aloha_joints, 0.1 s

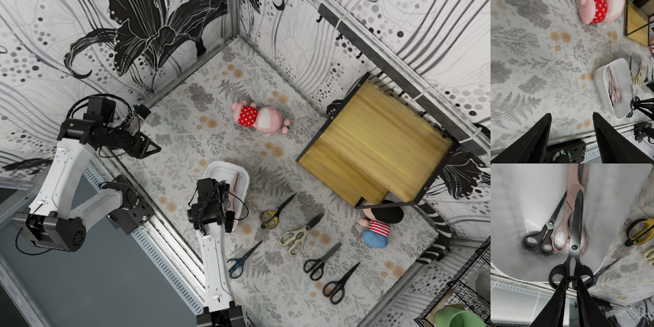R joints 59 122 104 -80 1 23, 197 19 99, -4 -13 -99, 60 -79 8, 17. L joints 40 63 51 -69 33 23, 198 354 163, 45 -32 -83, 14 -90 42, 58. Camera 272 -18 997, 13 14 -98, 74 -68 0
[0.691, 1.103, 0.891, -1.204, 0.582, 0.404, 0.66, 1.037, 2.127, 1.817, -1.394, 0.026, 0.395, 0.19]

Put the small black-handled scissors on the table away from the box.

[0.691, 1.103, 0.891, -1.204, 0.582, 0.404, 0.66, 1.007, 2.047, 1.826, -1.487, 0.000, 0.351, 0.00]
